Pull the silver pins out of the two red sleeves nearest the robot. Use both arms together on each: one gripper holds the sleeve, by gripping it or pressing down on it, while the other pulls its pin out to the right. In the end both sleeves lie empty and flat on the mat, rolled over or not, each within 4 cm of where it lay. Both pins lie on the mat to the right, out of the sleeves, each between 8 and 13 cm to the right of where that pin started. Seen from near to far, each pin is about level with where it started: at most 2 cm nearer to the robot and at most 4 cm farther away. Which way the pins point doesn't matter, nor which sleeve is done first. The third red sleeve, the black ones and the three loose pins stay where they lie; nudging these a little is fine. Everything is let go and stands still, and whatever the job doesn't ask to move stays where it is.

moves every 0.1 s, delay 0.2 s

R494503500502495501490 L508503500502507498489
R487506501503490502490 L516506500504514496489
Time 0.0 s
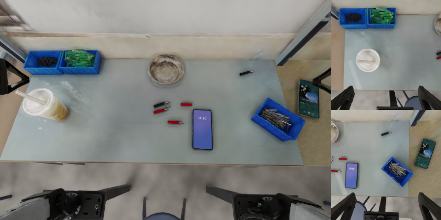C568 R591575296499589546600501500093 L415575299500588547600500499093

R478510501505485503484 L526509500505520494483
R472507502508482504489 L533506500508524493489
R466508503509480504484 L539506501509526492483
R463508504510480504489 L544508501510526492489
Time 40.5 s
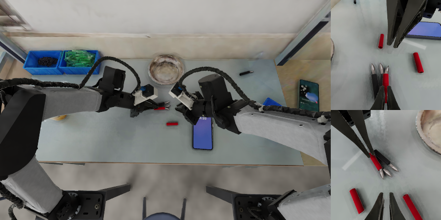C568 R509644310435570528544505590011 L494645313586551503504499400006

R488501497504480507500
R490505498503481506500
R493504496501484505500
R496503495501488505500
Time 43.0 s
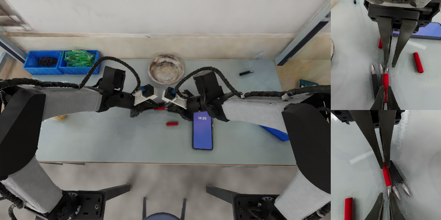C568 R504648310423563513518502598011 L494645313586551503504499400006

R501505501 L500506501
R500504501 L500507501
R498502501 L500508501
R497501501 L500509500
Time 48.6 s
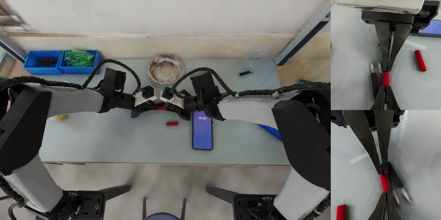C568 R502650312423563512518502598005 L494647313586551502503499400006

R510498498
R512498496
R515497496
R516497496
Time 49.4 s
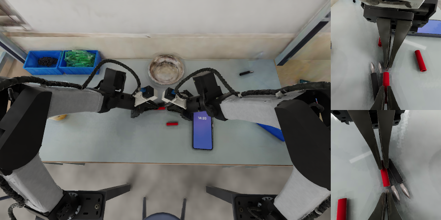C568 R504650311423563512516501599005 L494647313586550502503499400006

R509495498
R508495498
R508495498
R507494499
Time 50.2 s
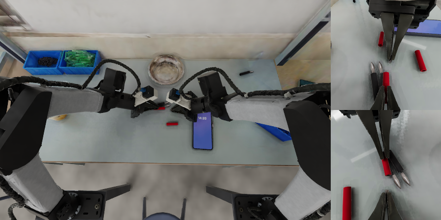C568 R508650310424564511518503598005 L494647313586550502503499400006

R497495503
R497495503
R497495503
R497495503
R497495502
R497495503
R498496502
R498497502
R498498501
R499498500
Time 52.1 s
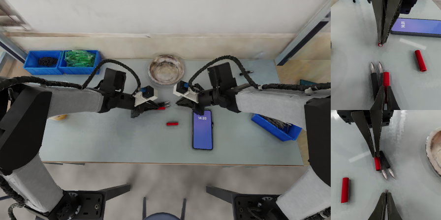C568 R516643316423562512515499599005 L494647313586550502503499400006

R522507492495491500500
R520510492494492500500
R518513492493493500500
R513516490492494499500
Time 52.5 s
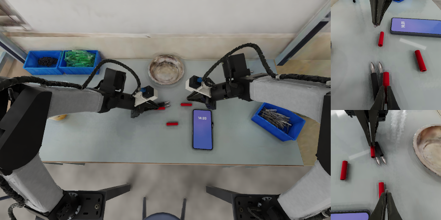C568 R524640319422562509509496600005 L494647313586550502503499400006

R509517489492496499500
R508517490493497500500
R509517492493498500500
R508517493493499500500
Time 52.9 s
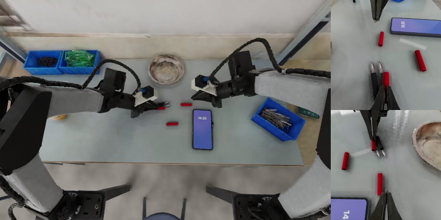C568 R528641319422563506505496600005 L494647313586550502503499400006

R505519493493499500500
R502519493493499501500
R501519493493499501500
R501516493493499501500
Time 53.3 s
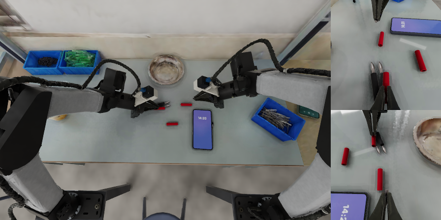C568 R530643319422563506505497600005 L494647313586550502503499400006

R501514494494499500500
R501512494494499500500
R501512494494499500500
R501512494494500500500
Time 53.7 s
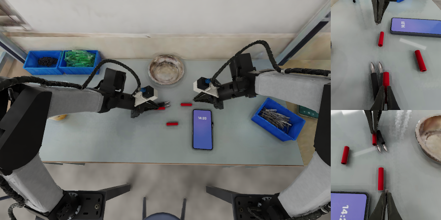C568 R530644318422563505504497600005 L494647313586550502503499400006

R501511494494500500500
R501507495496500500500
R501503497
hold
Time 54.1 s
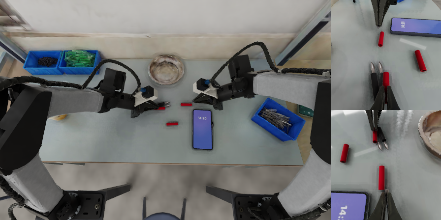C568 R530647317422563502504501600005 L494647313586550502503499400006

hold
hold
hold
R501502500500500500490
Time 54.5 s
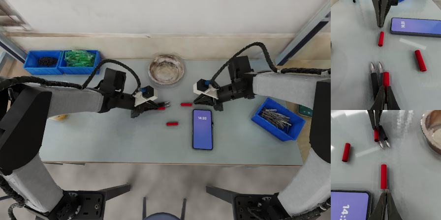C568 R530647317422563502504502600005 L494647313586550502503499400006

R503504499
R503506499
R503507499
R502507498
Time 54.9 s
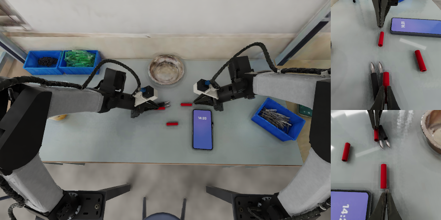C568 R530647317422563502504502600005 L494647313586550502503499400006

R501507498
R500507498 L500499500
R500507498
R500505498500500500514 L500499500500500500509
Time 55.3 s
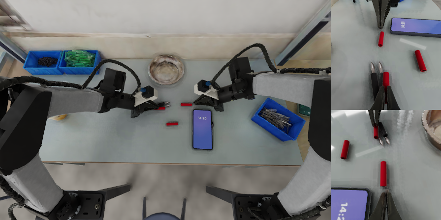C568 R531649317422563501504503600005 L494647313586550502503499400006

R500504498500500500512 L500499500500500500509
R500504498500500500510 L500499500500500500506
R500504498
R500504498
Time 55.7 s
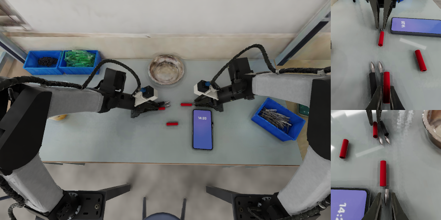C568 R531649317422563501504503600016 L494647313586551503503499400014

R500503497
R500501497 L502497501
R500498498 L503495501
R500493500 L504491502
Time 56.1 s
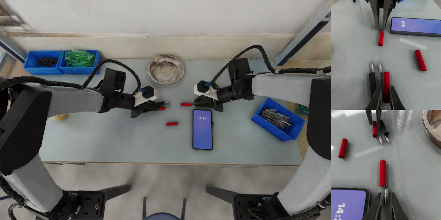C568 R531650317422563501504503600016 L494647313586551502503499400015

R500489500 L505488503
R500484500 L505485502
R500479500 L504482501
R500477501 L504481499
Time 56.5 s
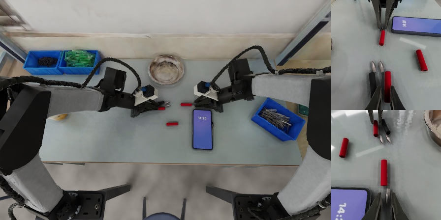C568 R531650316422563501504504600016 L493647313585552502504498400015

R500475503 L504480499502501498500
R500476505504500501500 L505479500503501497500
R500479505504500501500 L506478501504501496500
R499481506504500501500 L508476502505502494500
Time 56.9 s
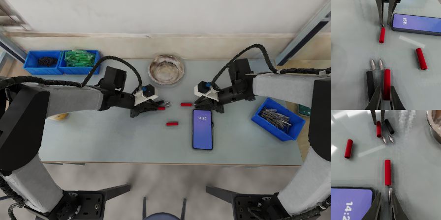C568 R531648315423563499504506600016 L492648313583555502506495400015

R500482506504500501500 L508475501505502494500
R499482506504500500500 L508475501505502493500
R500482506504500500500 L508474501505503493500
R499484506504500500500 L508477500504503494500
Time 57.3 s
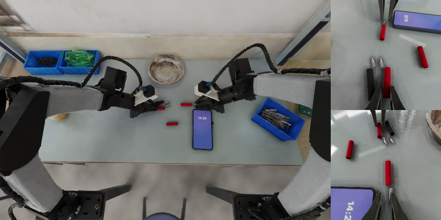C568 R531648315422563499504506600016 L492648313583556503507495400015

R500490504 L507483499503503495500
R500497501 L505491499502502496500
L503496499501501497500
R500502499 L502498499
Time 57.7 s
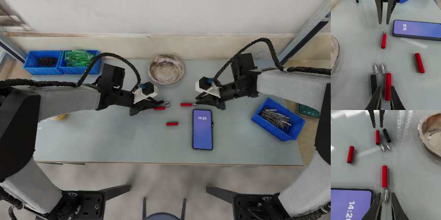C568 R531643317422563502504502600016 L493643314585552504505499400015

hold
hold
hold
hold
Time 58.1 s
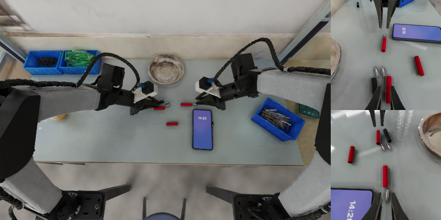C568 R531643316422563501504502600016 L494642314586551504505499400015

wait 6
R501502500
hold
hold
hold
R503494499500500500516 L499494500500500501516
R505487498500500500516 L498487500500500501516
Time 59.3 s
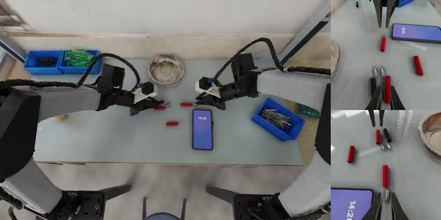C568 R531643316422563502504502600016 L494642314586551503505499400015

R512477497500500500528 L494477500500500501528
R518466496501500501520 L491471500500500501520
R524460495502500501530 L487468501499500501530
R527459492501499501520 L484467502499500501520
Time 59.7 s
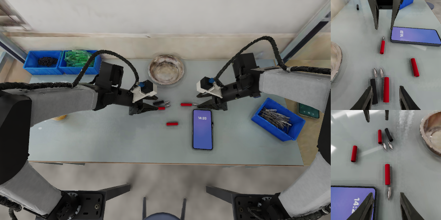C568 R534640316423563501504503600050 L494637312586551503504499400050

R524466489500498501534 L482474501498500500534
R521473487499498501524 L484480499498501500524
R513482487498497502513 L488488497497501500513
R508486490499498502500 L492492498
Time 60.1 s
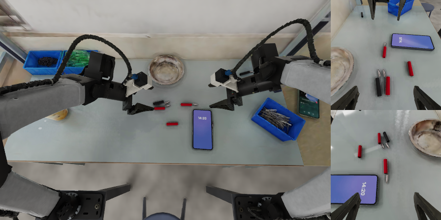C568 R543630315423564504506501600092 L489627313586551505505500400092

R502489494500498502500 L495494500
R500490496500498503500 L496494502
R499490498 L497494504
R499490499 L497494505
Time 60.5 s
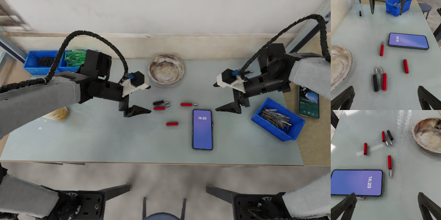C568 R545629313423564501504503600092 L488627311585552503504498400093

R499491500 L497493505
R499491500 L498495504
R499492500 L499498501
R499494500
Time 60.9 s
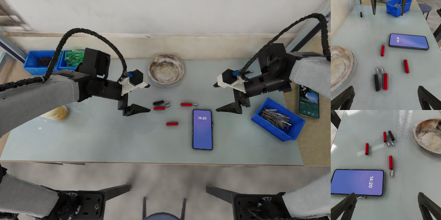C568 R545628313423564501503503600092 L487625313586551503505499400093

R499496500
R499497500
R500498501
hold
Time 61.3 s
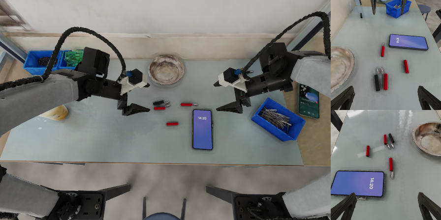C568 R545627313422562501503503600092 L487625312586551503504498400093

hold
hold
hold
hold
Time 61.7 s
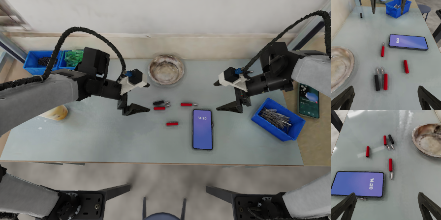C568 R545626313422562501503502600092 L487625312586551503504498400093

hold
hold
hold
hold
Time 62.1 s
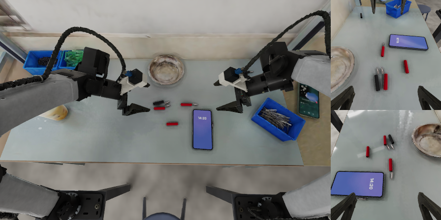C568 R545626313422562501503502600092 L487625312586551503504498400093

hold
hold
hold
hold
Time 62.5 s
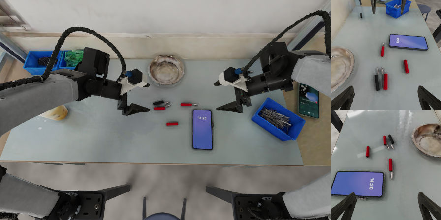C568 R545626313422562501503502600092 L487625312586551503504498400093

hold
hold
hold
hold
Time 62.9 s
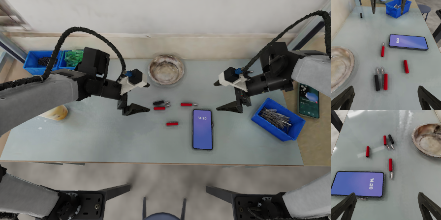C568 R545626313422562501503502600092 L487625312586551503504498400093

done
